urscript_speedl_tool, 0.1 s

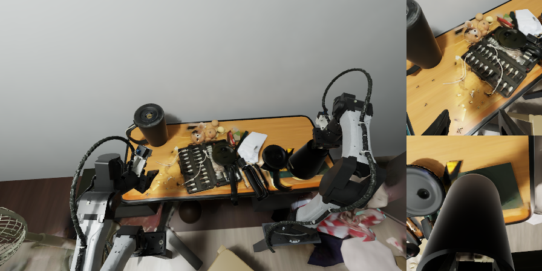R 437 740 412, 1 100 3, 99 -1 -11, 36. L -207 685 302, 39 65 65, 86 1 -52, 52. Camera 923, -2 84 54, 100 3 0

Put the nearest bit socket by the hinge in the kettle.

speedl(in_tool([0.000, 0.000, 0.000, 0.01, 0.03, 0.00]), a=5) # right
rq_move(255) # right
speedl(in_tool([0.000, 0.000, 0.000, 0.00, 0.00, 0.00]), a=5) # left
rq_move(112) # left
